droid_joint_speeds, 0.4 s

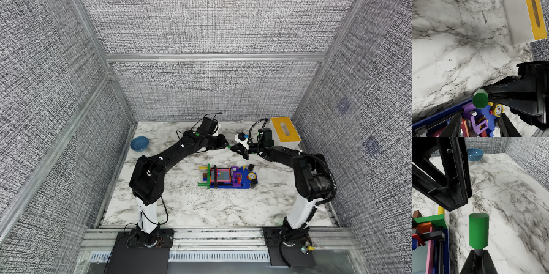R joints 11 105 60 5 -58 -37, 401 -87 145, 26 90 -35, 96 -27 3, 7. L joints -35 109 92 -29 17 -36, 393 -36 193, 36 -62 -70, -23 -78 58, 37. Camera -138 52 897, 64 0 -77, 0 -100 -1

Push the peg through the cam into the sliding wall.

[0.00, -0.01, 0.00, 0.00, 0.00, 0.00, 0.99, 0.02, 0.13, 0.00, 0.22, 0.12, -0.03, 0.61]
